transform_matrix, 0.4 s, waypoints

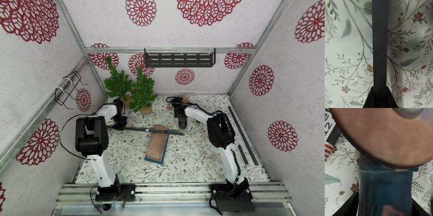R 507 -98 38, 53 -18 -83, -7 -98 17, 67. L 374 340 43, 3 4 -100, 98 -22 2, 14. Camera -56 59 795, 63 0 -77, -1 -100 0
right matrix: 0.847 -0.068 0.528 0.507 0.035 -0.982 -0.183 -0.098 0.531 0.174 -0.829 0.038; gripper: 0.067
left matrix: 0.220 0.975 0.027 0.374 0.974 -0.221 0.039 0.340 0.044 0.018 -0.999 0.043; gripper: 0.014

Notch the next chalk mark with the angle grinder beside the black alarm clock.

right matrix: 0.865 -0.058 0.499 0.499 0.050 -0.978 -0.201 -0.103 0.500 0.199 -0.843 0.032; gripper: 0.027
left gripper: 0.000
